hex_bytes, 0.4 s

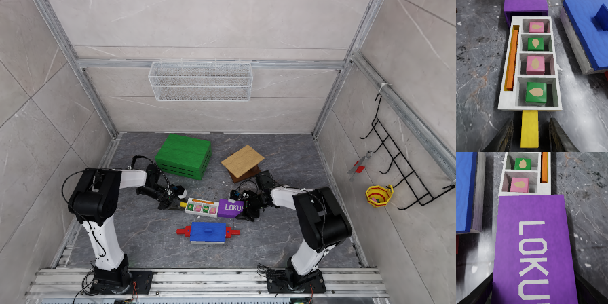R 60 857 407, -65 76 8, 11 -1 99, 70. L -189 861 430, 76 64 -12, -16 0 -99, 37. Camera 877, 1 76 65, 100 -1 0

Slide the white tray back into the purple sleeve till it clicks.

80080080080080080058D800800800800800800F49
